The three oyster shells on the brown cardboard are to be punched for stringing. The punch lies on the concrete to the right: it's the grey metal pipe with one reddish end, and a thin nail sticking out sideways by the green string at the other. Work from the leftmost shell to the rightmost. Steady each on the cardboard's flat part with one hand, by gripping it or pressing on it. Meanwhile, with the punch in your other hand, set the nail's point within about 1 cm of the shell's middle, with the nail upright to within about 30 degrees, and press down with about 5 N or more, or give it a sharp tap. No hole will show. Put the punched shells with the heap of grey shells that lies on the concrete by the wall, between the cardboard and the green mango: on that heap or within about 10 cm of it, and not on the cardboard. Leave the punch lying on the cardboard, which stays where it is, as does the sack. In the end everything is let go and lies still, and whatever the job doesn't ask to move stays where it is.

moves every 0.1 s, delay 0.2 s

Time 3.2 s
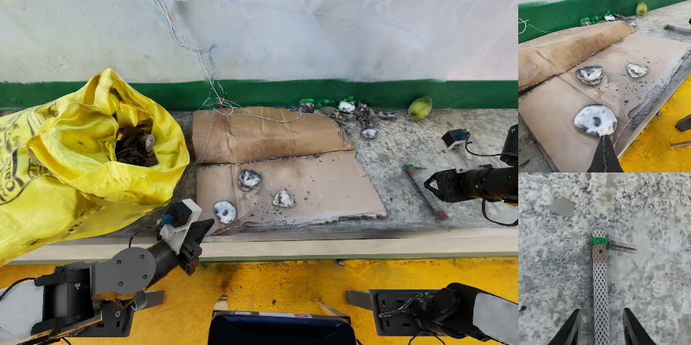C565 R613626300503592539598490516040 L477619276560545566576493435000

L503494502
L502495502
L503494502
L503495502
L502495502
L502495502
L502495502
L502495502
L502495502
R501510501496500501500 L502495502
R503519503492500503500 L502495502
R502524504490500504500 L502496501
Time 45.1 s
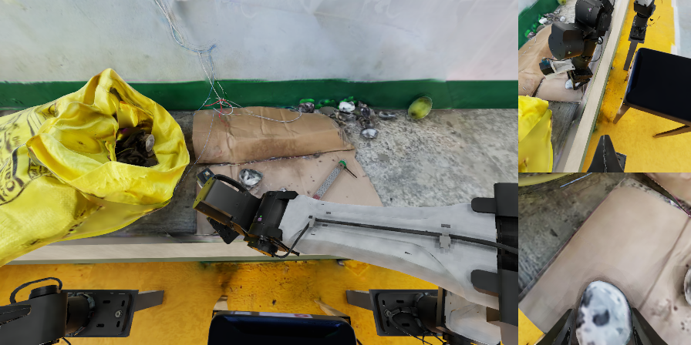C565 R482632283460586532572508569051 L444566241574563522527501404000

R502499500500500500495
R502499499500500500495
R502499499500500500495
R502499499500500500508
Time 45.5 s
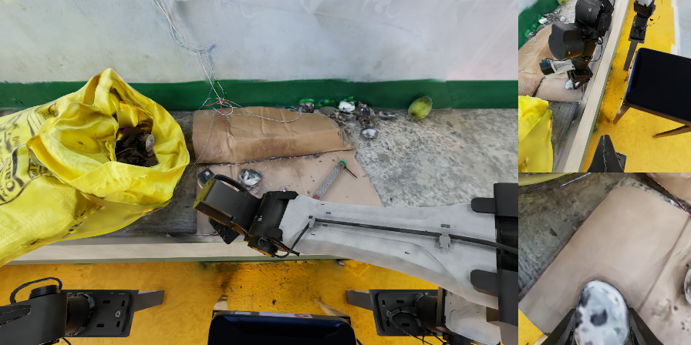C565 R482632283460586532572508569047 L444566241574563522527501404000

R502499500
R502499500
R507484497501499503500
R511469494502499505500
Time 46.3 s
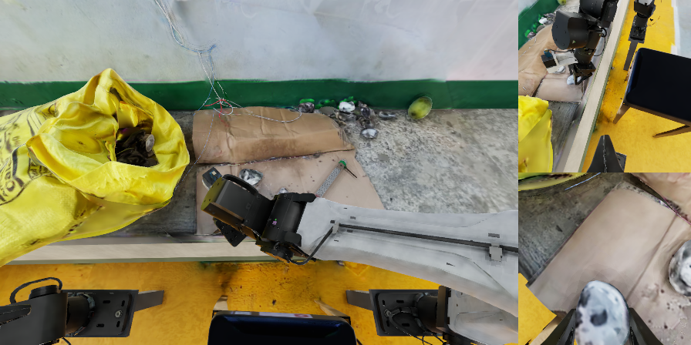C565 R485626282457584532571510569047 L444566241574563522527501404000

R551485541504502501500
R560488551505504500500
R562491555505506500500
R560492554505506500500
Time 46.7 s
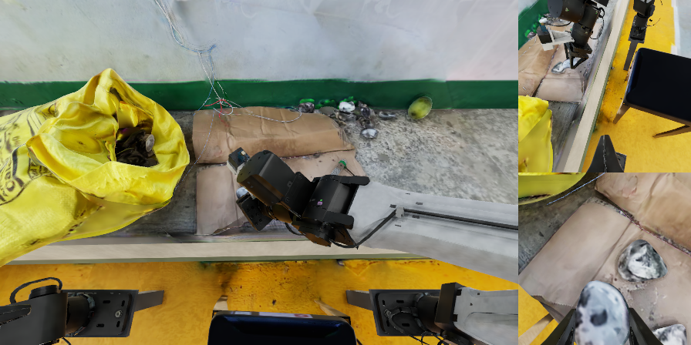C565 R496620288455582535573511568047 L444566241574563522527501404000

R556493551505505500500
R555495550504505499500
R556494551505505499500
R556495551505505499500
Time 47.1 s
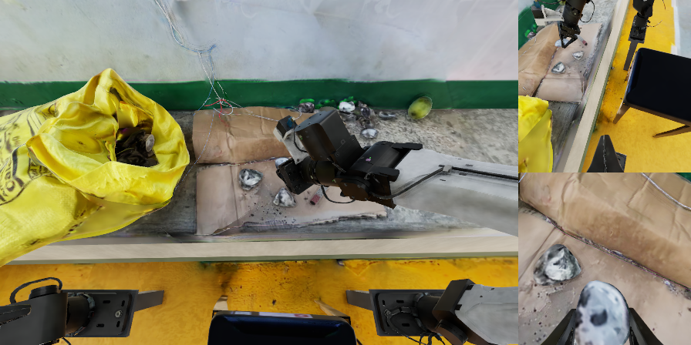C565 R522620310463582543582507556047 L444566241574563522527501404000

R555496552505505499500
R553497554505504499500
R555498560506504499500
R558498563507503499500
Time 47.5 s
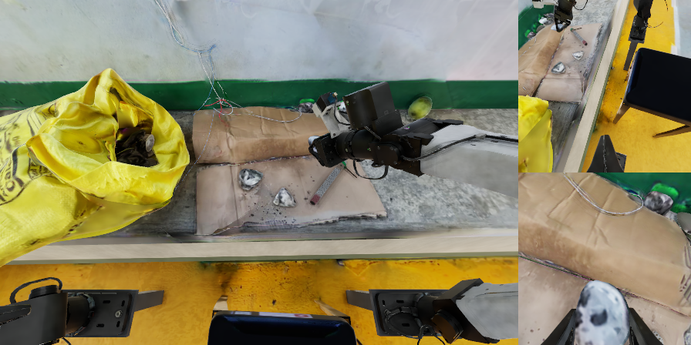C565 R543620326470582550589505546047 L444566241574563522527501404000

R558502561506503499500
R555506557505503499500
R543512547503503499500
R535517539501503500500
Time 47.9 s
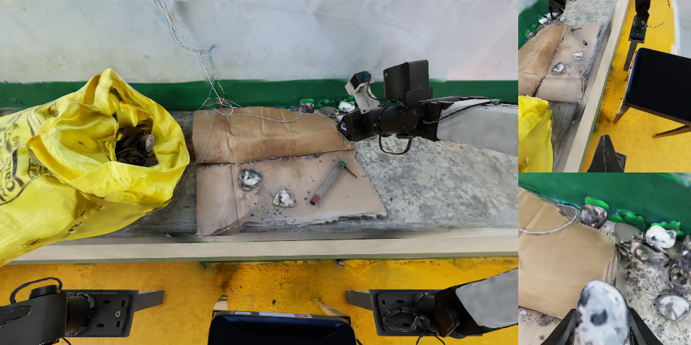C565 R563622342476580555593502537047 L444566241574563522527501404000

R524525529498502500500
R518531524496502500500
R513533518495501500500
R510532515495501501500
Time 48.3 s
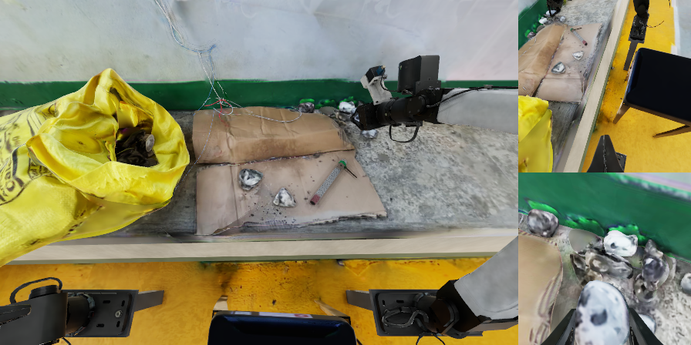C565 R577628355481581556595501530047 L444566241574563522527501404000

R506525512497500501500
R502519510498499501500
R500510508
R499503508
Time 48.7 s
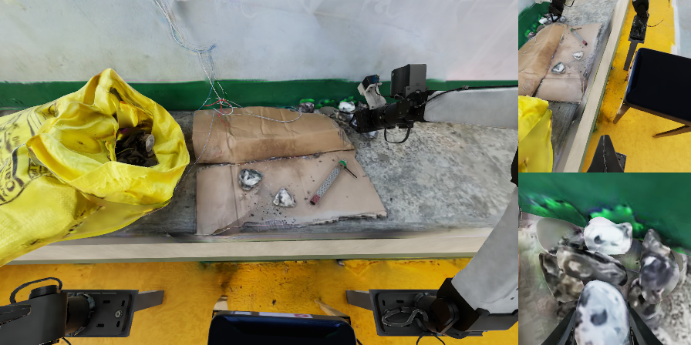C565 R581639358483584551596503527047 L444566241574563522527501404000

R500499507
R499499506
R500500506
R500500505
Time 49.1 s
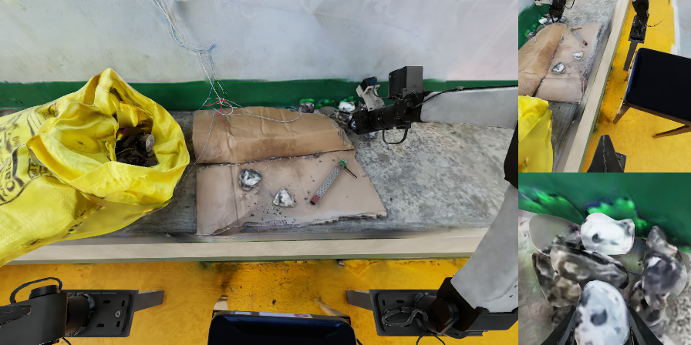C565 R581642359483585550596503527047 L444566241574563522527501404000

R500500505
R500500505
R500500505
R500500505
R500500505
R500501503
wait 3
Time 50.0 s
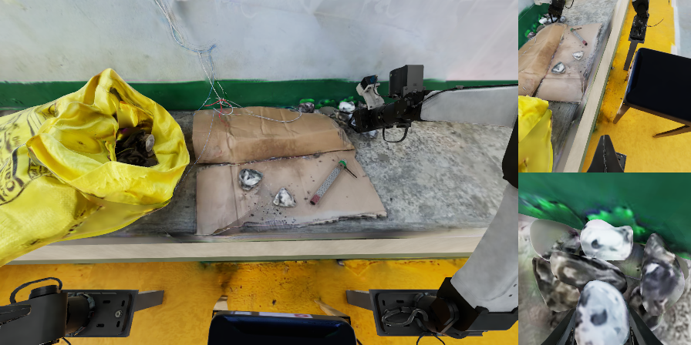C565 R581642360482584550596504528047 L444566241574563522527501404000

R500501500500500500516
R500501499500500500516
R500501499500500500510
hold
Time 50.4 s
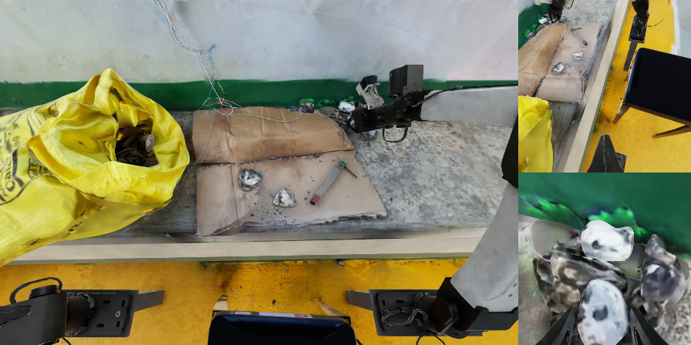C565 R581642360482584550596504529053 L444566241574563522527501404000

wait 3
R500502498
R500484497502500500500
R499467495505500500500
R496455492507501500500
R494443491509502500500
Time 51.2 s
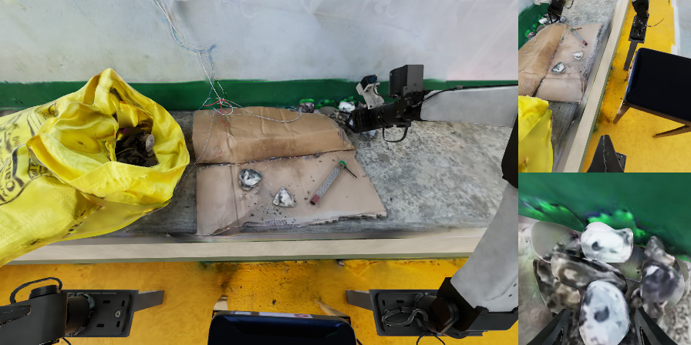C565 R581641360482584551596504529062 L444566241574563522527501404000

R484443486508503501500
R477454478505505502500
R459469465500504502500
R448478456498504502500
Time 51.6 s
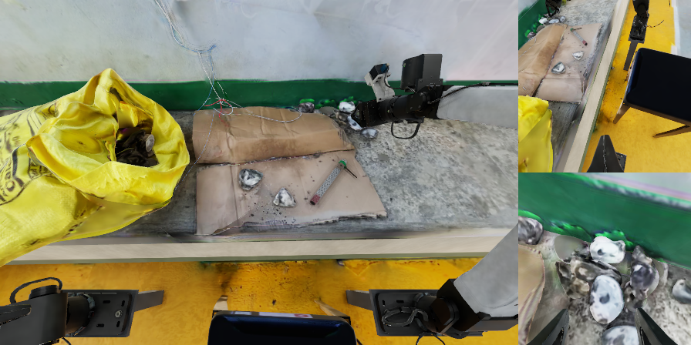C565 R580628358482580557596502528062 L444566241574563522527501404000

R440484449496502502500
R437486446496502502500
R437487447497501501500
R439490448498500501500
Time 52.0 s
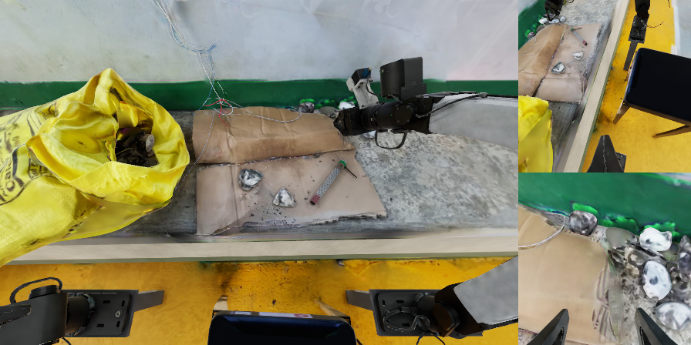C565 R561624345478581555595505531062 L444566241574563522527501404000

R442491449498500501500
R444491450499501501500
R440490449499500501500
R435491446500498501500
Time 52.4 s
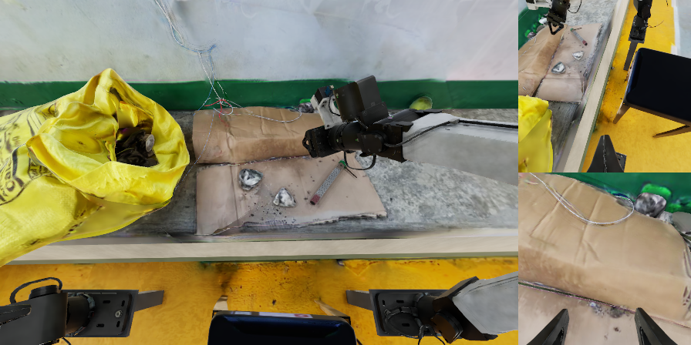C565 R537623328472582549592508538062 L444566241574563522527501404000

R437492449500497501500
R441492456501497501500
R454495472502498500500
R464501483501499499500
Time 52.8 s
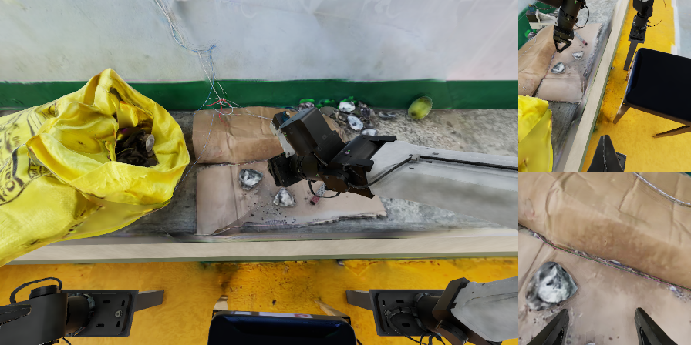C565 R513622310466583544587510548062 L444566241574563522527501404000

R478510495500500497500
R484513502500501496500
R492508504501501496500
R496502502502502497500
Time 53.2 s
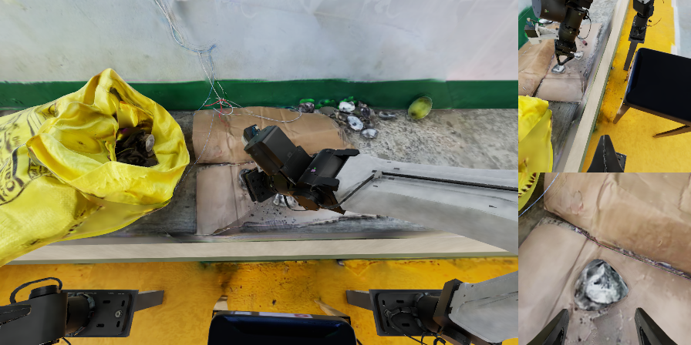C565 R501625304463584541584511553062 L444566241574563522527501404000

R499495501502502499500
R499493501502502499500
R499494501502502499500
R499494501502502499500
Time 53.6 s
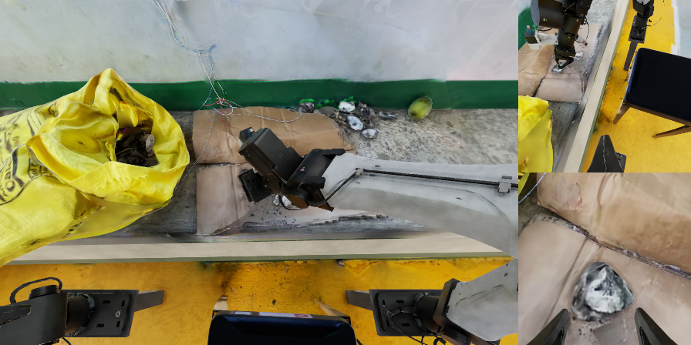C565 R499628305465585540584510553062 L444566241574563522527501404000

R499494500502502499500
R499494500502502499500
R499494500502502499500
R499495500502502499500
R499494500502502499500
R500495501
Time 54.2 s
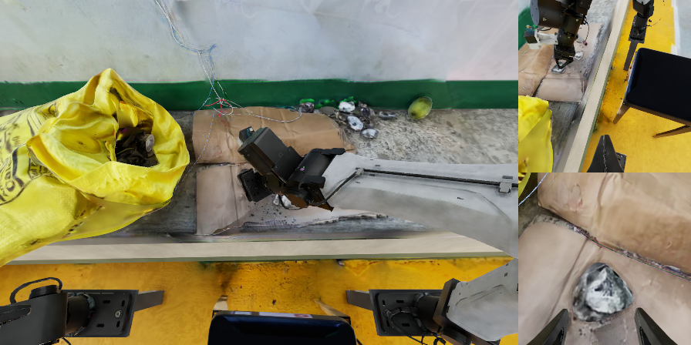C565 R499627305465585540584510553062 L444566241574563522527501404000

R500496501
R500496501
R501496501
R500496501
R501496501
R501496501
R500496501
R501496501
R500496501
R499502504501502498531
R498507508501502498531
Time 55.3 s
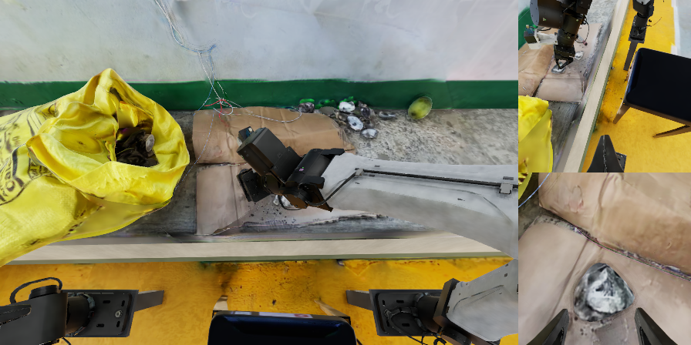C565 R499627305465584541585510552062 L444566241574563522527501404000

R497514509500502497516
R499518508499503496500
R499515507499502496500
R500511506500502497500
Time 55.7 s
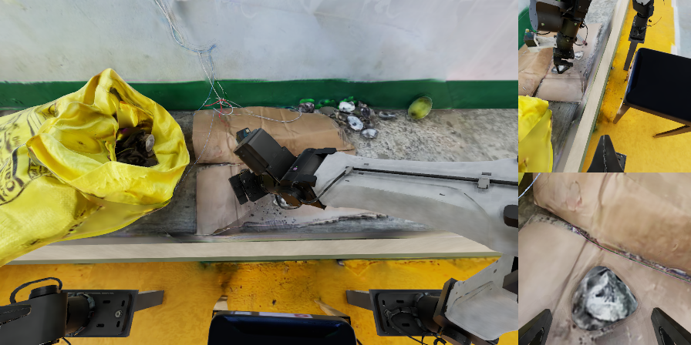C565 R498630305467586540585509552093 L444566241574563522527501404000

R501506504501502498500
R502504503
R502502503
R502501504
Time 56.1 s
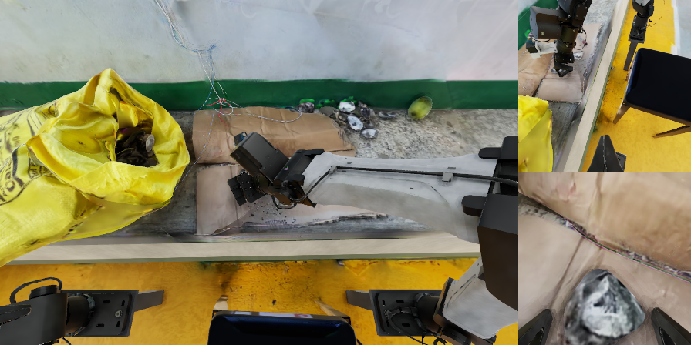C565 R497634306469587538585508552093 L444566241574563522527501404000

R502500503
R502500503
R502500503
R502500504
R502500504
R502500503
R501500503
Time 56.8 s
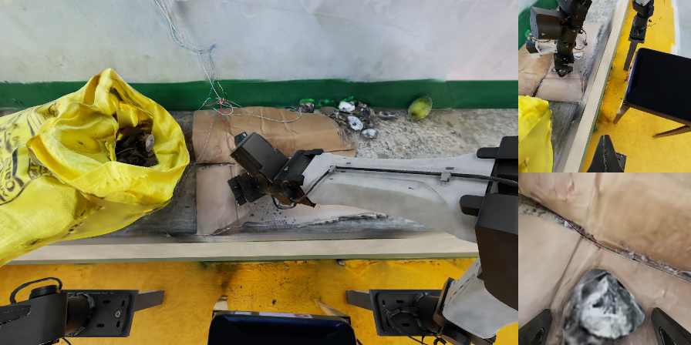C565 R497635306469587538585507552093 L444566241574563522527501404000

R501500502
R501501502
R501500502
R501500503
R501501502500501499495
R501501502500501499495
R501500502500501499495
R501500502501501499495
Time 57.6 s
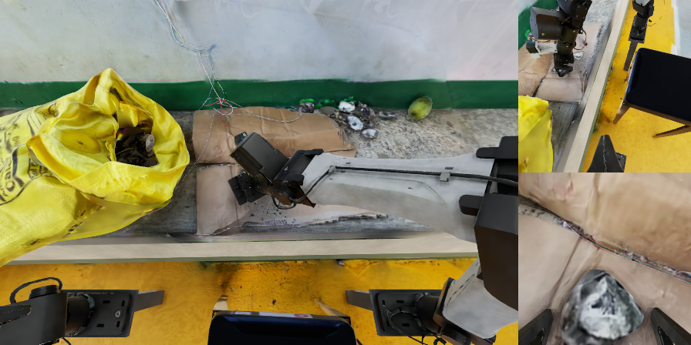C565 R497635306470587539585507552090 L444566241574563522527501404000

R501499502501501499495
R501500501500501499495
R501500502500501499495
R501500502500501499495
